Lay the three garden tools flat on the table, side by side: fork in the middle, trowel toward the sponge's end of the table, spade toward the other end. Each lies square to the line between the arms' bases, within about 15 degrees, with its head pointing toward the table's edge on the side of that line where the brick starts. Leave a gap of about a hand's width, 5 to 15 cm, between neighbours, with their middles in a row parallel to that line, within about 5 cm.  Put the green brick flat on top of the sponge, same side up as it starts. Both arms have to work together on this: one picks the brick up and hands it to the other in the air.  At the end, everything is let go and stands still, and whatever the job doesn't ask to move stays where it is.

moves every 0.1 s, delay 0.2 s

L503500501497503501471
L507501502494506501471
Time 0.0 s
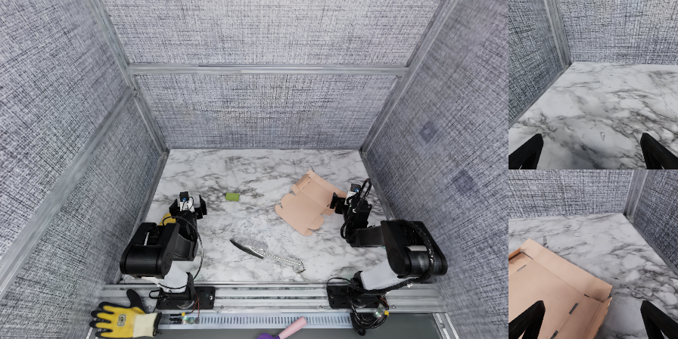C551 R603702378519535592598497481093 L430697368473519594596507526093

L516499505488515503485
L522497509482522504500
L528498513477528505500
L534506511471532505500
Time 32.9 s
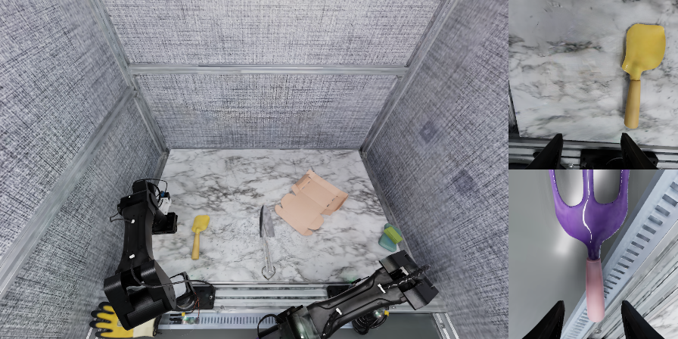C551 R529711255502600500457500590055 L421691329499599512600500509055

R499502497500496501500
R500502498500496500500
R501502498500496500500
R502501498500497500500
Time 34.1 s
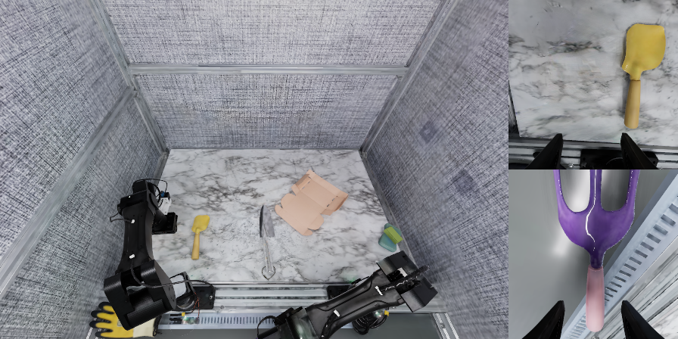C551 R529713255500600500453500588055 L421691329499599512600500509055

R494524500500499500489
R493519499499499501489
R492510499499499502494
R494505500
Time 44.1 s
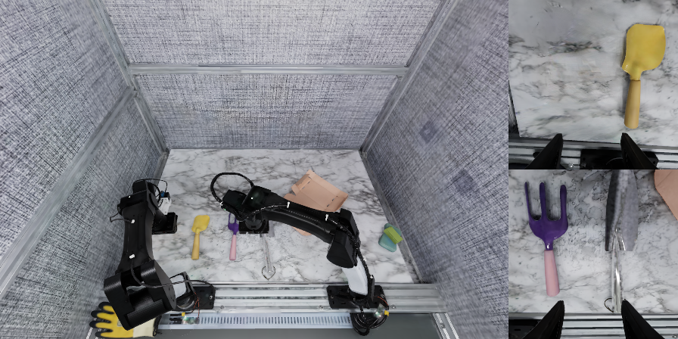C551 R501692331501599514600499501055 L421691329499599512600500509055

hold
hold
hold
hold
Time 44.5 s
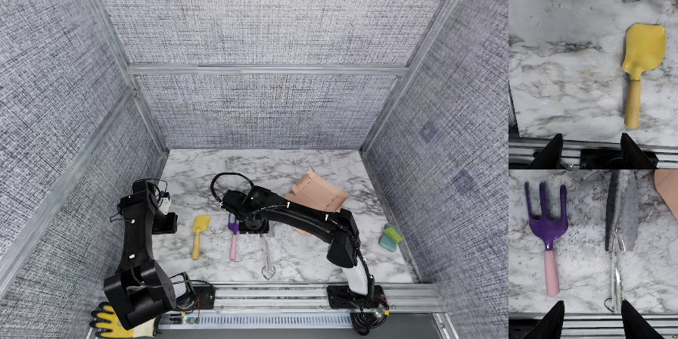C551 R501692331501599514600499501055 L421691329499599512600500509055

done
